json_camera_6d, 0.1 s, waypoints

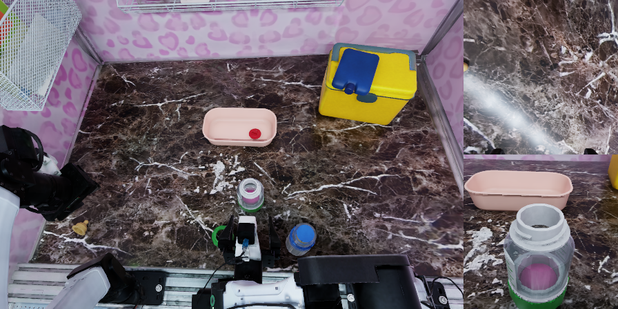R 44 154 616, 9 -75 66, 99 1 -13, 80. L -327 90 606, 8 21 97, 70 -71 10, 50. Camera 699, -8 -46 -88
{"right": {"position": [0.044, 0.154, 0.616], "rotation": [-0.088, -0.665, -0.742, 0.992, 0.012, -0.128], "gripper": 0.080}, "left": {"position": [-0.327, 0.090, 0.606], "rotation": [-0.710, -0.673, 0.205, 0.699, -0.708, 0.096], "gripper": 0.050}}

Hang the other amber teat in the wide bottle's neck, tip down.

{"right": {"position": [0.044, 0.154, 0.616], "rotation": [-0.094, -0.666, -0.740, 0.992, 0.002, -0.127], "gripper": 0.080}, "left": {"position": [-0.340, 0.099, 0.613], "rotation": [-0.873, -0.453, 0.182, 0.481, -0.861, 0.166], "gripper": 0.049}}
